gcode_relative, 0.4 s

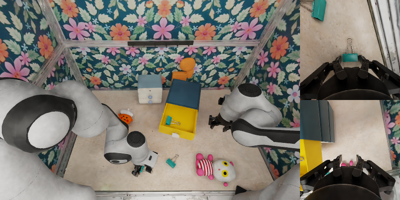R 340 -286 188, 12 -4 -99, -32 -95 0, 51. L 213 126 21, -1 0 -100, -91 41 0, 62. Camera -51 77 889, 65 -1 -76, -3 -100 -1

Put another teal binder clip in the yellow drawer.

T1 G91 G1 X0.0 Y0.0 Z0.0 A0.0 B0.0 C0.0 S50.9
T2 G91 G1 X0.1 Y0.4 Z-1.3 A-0.1 B0.1 C0.4 S22.5
